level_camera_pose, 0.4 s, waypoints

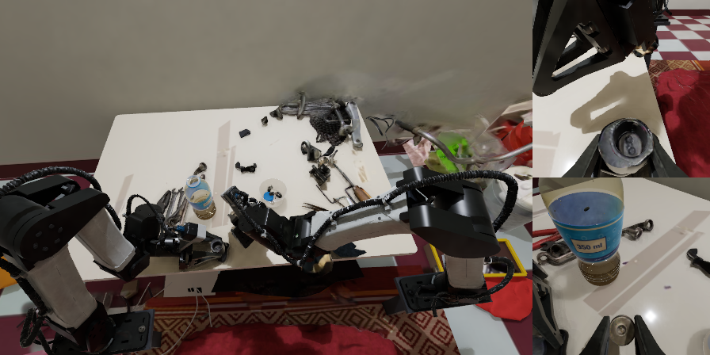R -83 626 303, -63 51 59, 67 -3 74, 22. L -128 666 228, 95 29 6, 7 -1 -100, 39. Camera 691, 0 83 56, 100 0 0
R479657326437551559567497574022 L468667307595529506507499400039

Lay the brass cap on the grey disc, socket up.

R477652324433548557565499576016 L468667307595529506507499400034
